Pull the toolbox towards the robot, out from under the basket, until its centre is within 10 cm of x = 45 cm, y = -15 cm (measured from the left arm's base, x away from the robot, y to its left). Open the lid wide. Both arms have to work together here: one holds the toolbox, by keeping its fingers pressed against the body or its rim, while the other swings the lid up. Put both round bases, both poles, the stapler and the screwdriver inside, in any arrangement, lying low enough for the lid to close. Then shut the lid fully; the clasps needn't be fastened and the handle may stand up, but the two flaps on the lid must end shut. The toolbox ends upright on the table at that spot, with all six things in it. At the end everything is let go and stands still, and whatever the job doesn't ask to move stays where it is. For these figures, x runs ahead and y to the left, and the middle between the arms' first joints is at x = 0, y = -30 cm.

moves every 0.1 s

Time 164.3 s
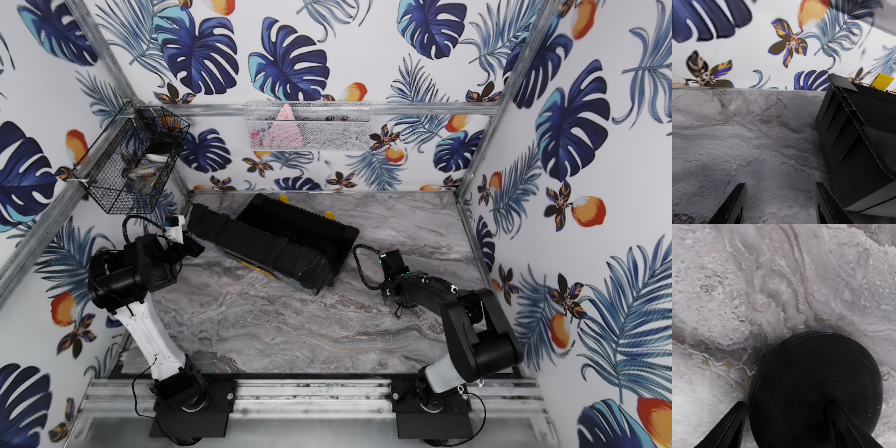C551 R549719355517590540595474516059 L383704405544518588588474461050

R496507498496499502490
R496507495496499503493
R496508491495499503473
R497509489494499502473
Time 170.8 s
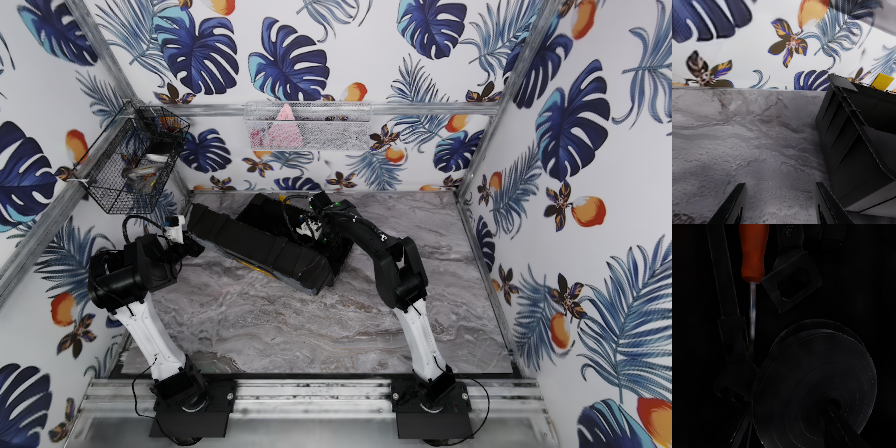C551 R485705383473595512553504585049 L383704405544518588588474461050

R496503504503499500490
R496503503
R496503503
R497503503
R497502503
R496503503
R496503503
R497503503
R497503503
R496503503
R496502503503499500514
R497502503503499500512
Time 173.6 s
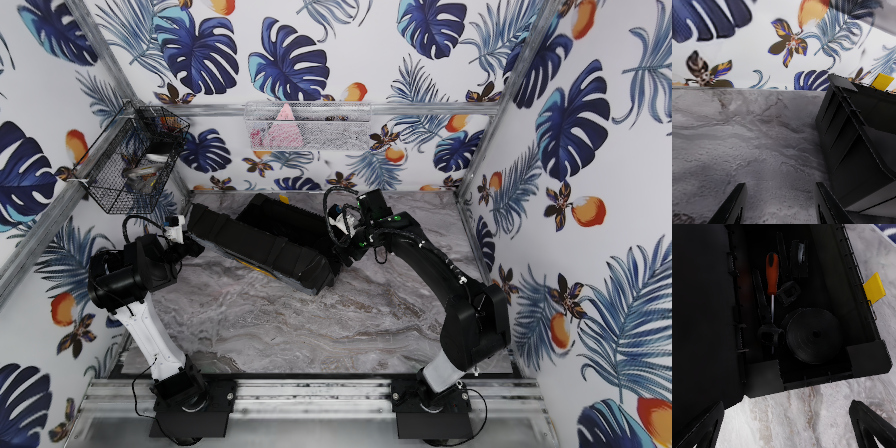C551 R504674366448578536559502581092 L383704405544518588588474461050

R511459484533501522500
R507455482535500523500
R501453476538498525500
R497450472540496527500
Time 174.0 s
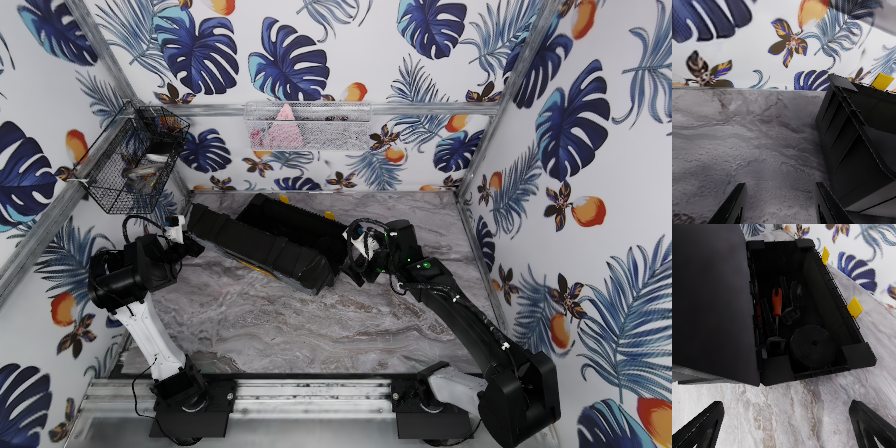C551 R509669356436558551559495580092 L383704405544518588588474461050

R491450465541492529500
R486450458541488530500
R479457455537486528500
R474464454533484525500
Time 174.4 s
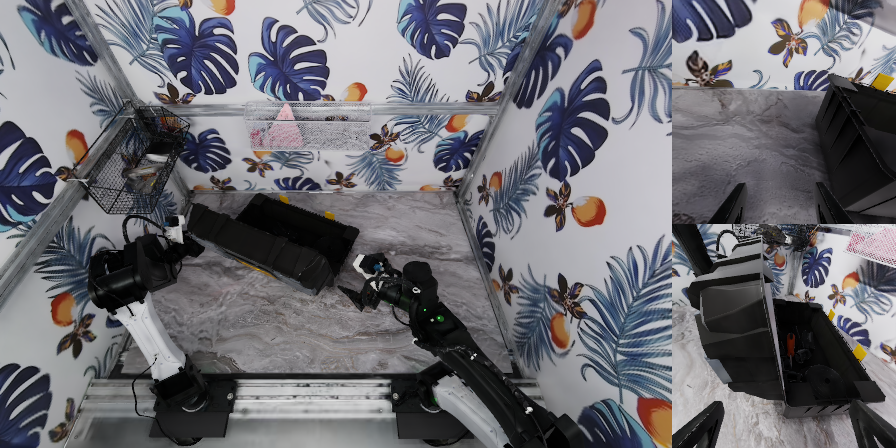C551 R506664339419520554552483584092 L383704405544518588588474461050

R472472469524487519500
R473478483516491514500
R483477496512497510500
R493481502509501508500
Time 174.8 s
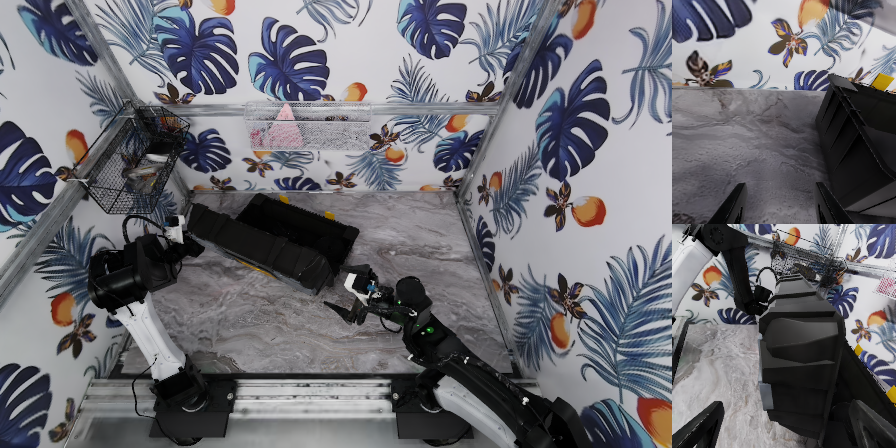C551 R497662331410507543541479589092 L383704405544518588588474461050

R501483504508504507500
R503483504508504506500
R503486504507504505500
R503487503506503505500
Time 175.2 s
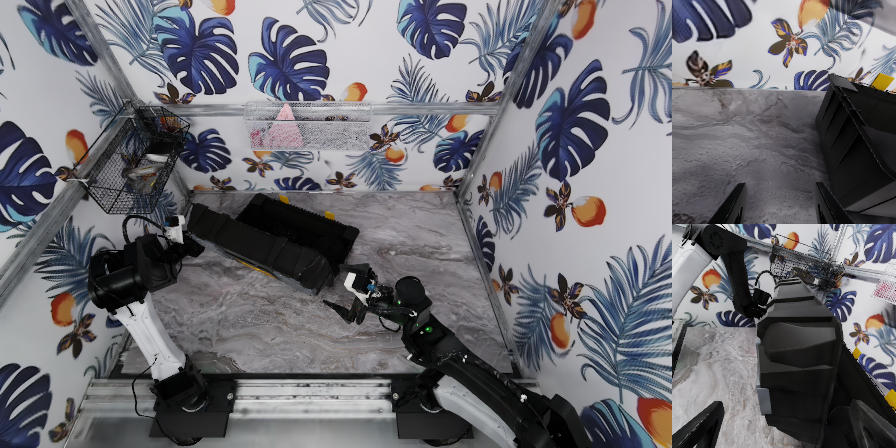C551 R497661332410505544542478588092 L383704405544518588588474461050

R503487503506503505500
R503488503506503504500
R503488503506504504500
R503488503506504504500
R503489504506504504500
R503489504506503504500
R503489504505503504500
R502489503505503504500
R502489503505503504500
R502489503505504504500
R503489504505504504500
R503489504505504504500
R496487508507505505500
R489484512508507506500
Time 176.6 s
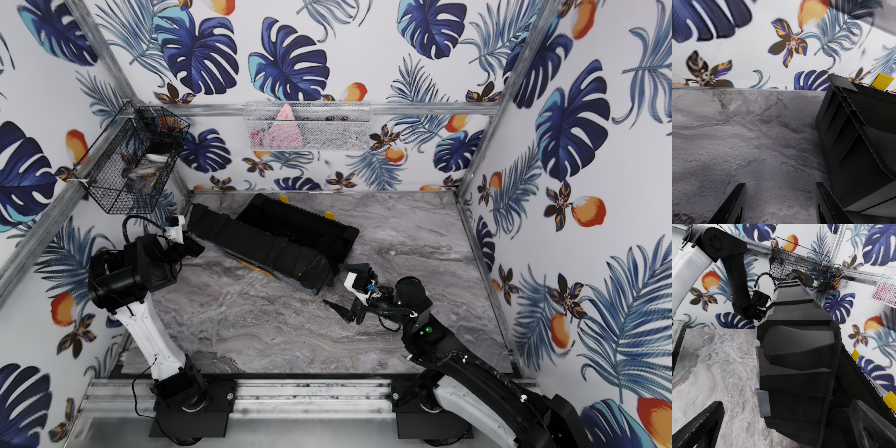C551 R496661332410504544542478588092 L383704405544518588588474461050

R483484515508507506500
R481483518507507506500
R482476520508507506500
R481469519510506508500
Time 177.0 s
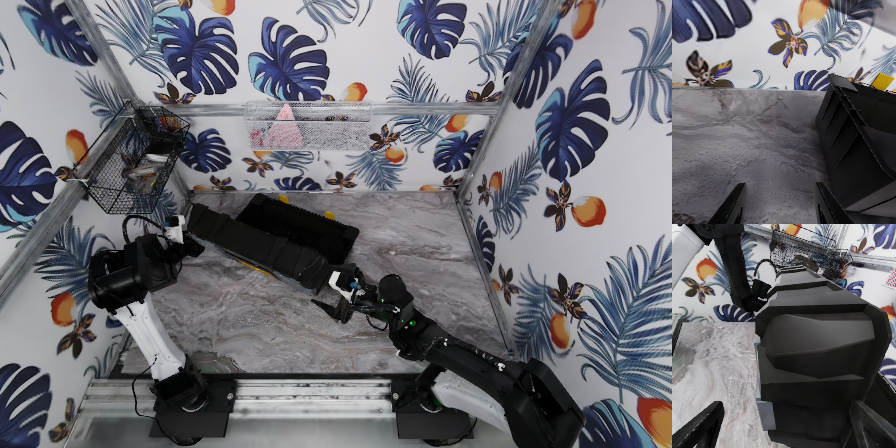C551 R489666335411509544542479588092 L383704405544518588588474461050

R480468514507503510500
R479471510503500511500
R491466518495500516500
R502461527488501520500
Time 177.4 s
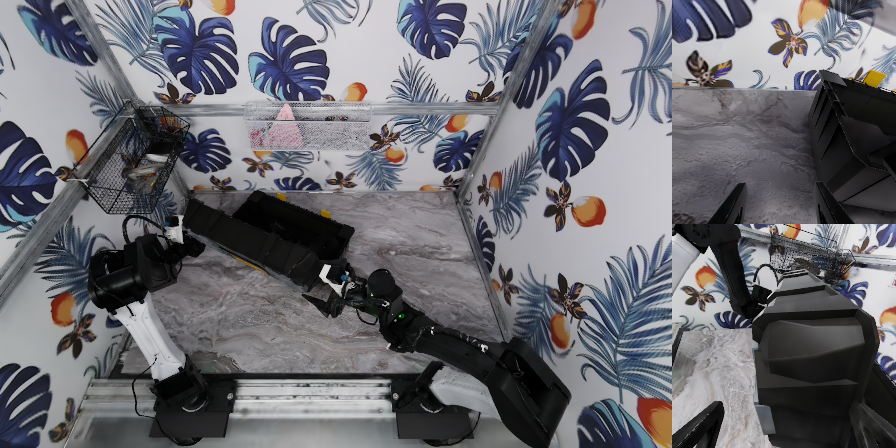C551 R484665338410508543542487590092 L383704405544518588588474461050

R512459536482502524500
R518460541479503526500
R519467540477502526500
R519472539476501526500
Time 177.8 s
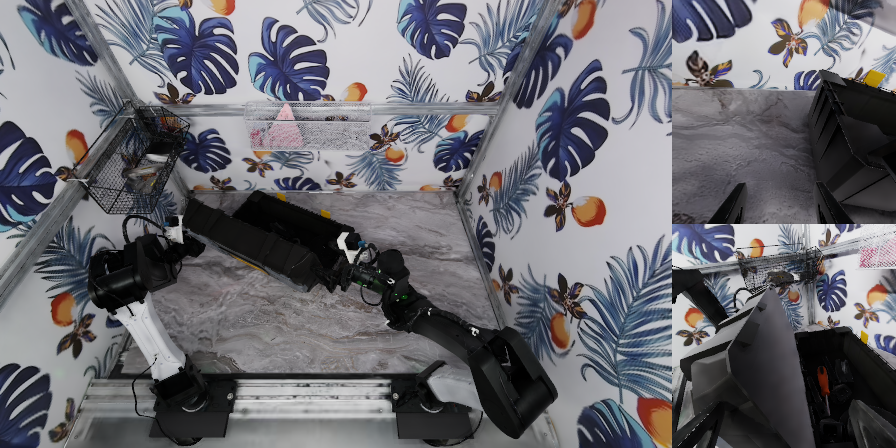C551 R489660351412503547547515587092 L383704405544518588588474461050

R519477540475501526500
R520478544476503526500
R522481548476506526500
R522485547477506526500
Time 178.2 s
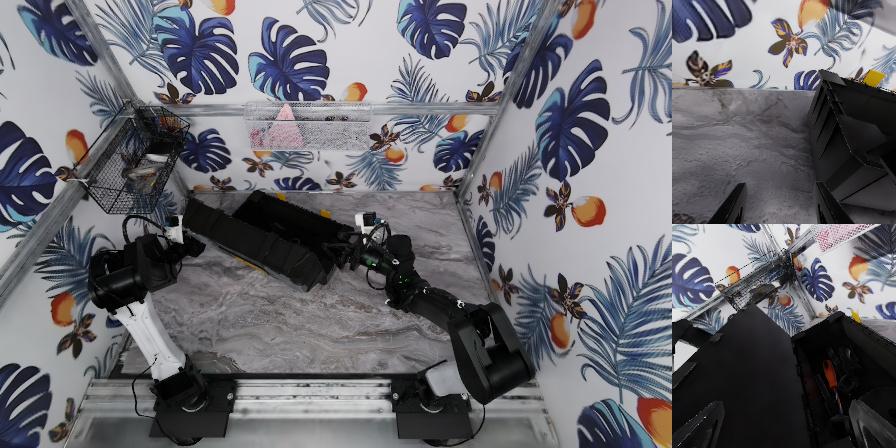C551 R496661366414502550543556571092 L383704405544518588588474461050

R520493541477505525500
R519497539477504524500
R518501537479504522500
R518504535480505521500
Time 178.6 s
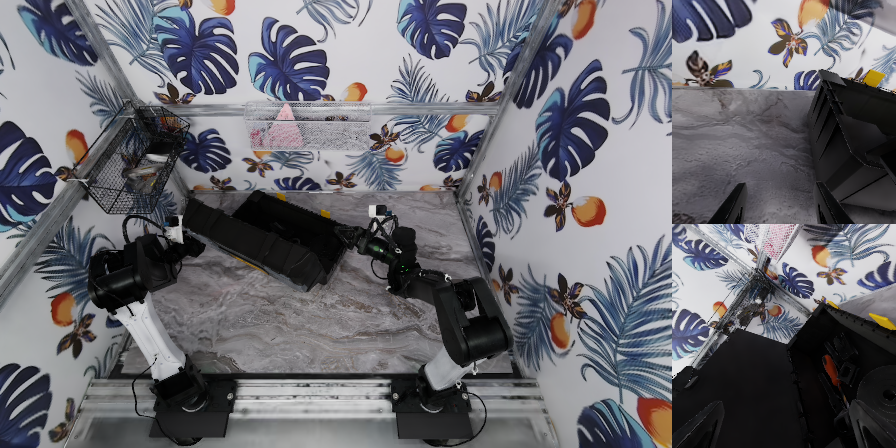C551 R503668378417503555533583545092 L383704405544518588588474461050

R514505529484505518500
R511505524487504516500
R509502520490504514500
R508500518492503513500
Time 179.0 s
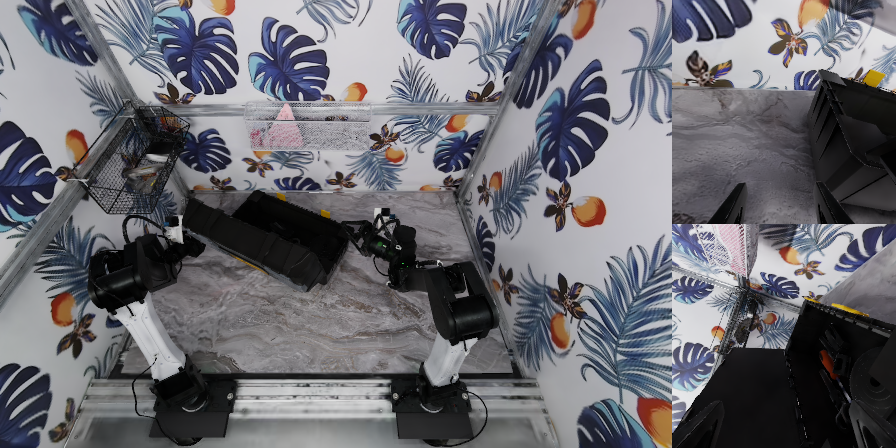C551 R506676384418505557522595522092 L383704405544518588588474461050

R508501517493503512500
R507502516494503511500
R506503514495503509500
R505502513497502508500
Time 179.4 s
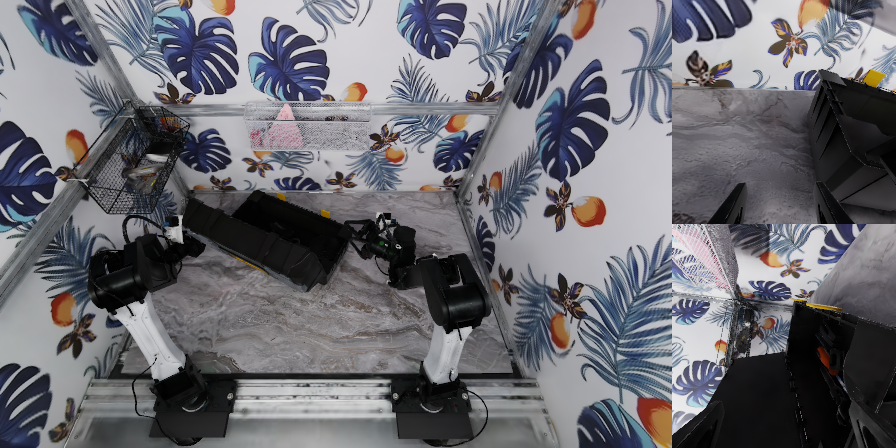C551 R507682387418508557514599506092 L383704405544518588588474461050

R508495508501502506500
R512490504505502504500
R517487499507502503500
R519488495508502502500
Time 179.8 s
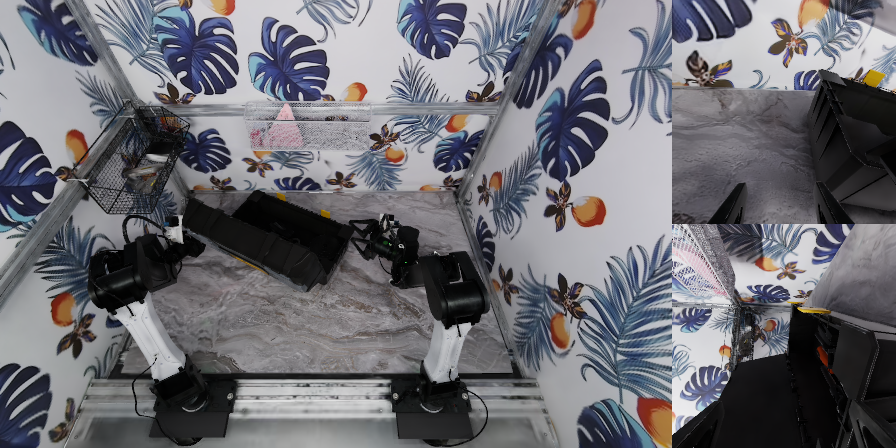C551 R511684388419508558510599501092 L383704405544518588588474461050

R520490490507501501500
R519489488507500501500
R522483486508499501500
R524478484508499501500
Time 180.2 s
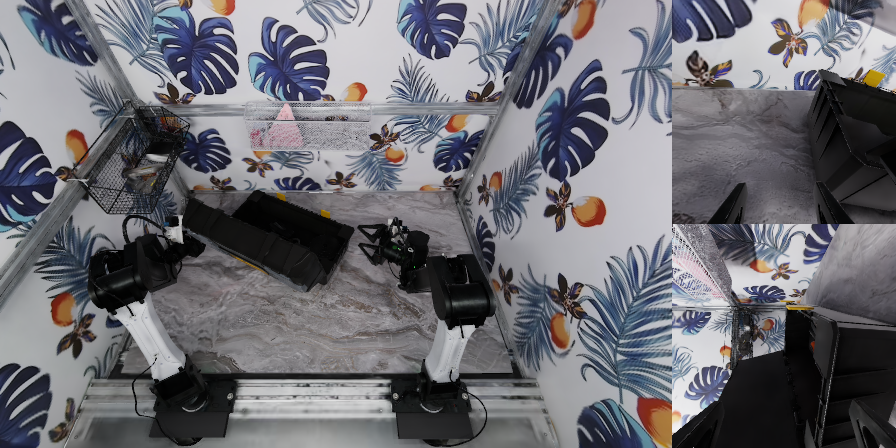C551 R517686385418509557509600497092 L383704405544518588588474461050

R531470482509500500500
R536464480509501500500
R535465482510502499500
R531471485509502499500
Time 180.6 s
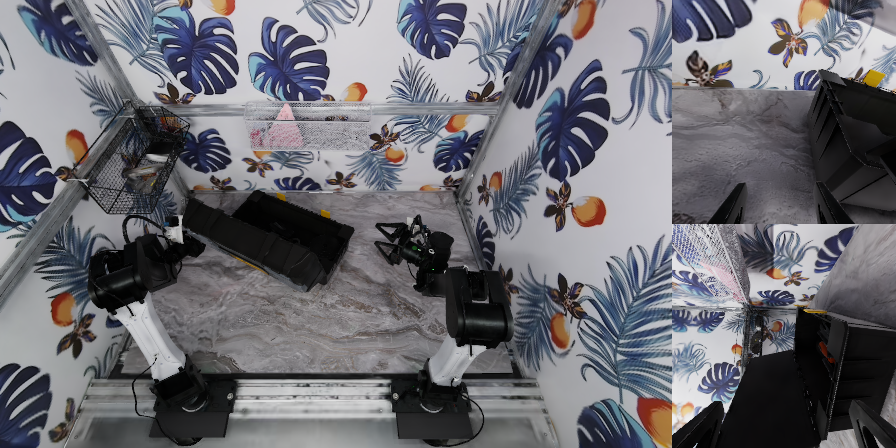C551 R530677380420505559508600503092 L383704405544518588588474461050

R516483490506501499500
R506492494505500499500
R500495496504500499500
R500495497505501499500
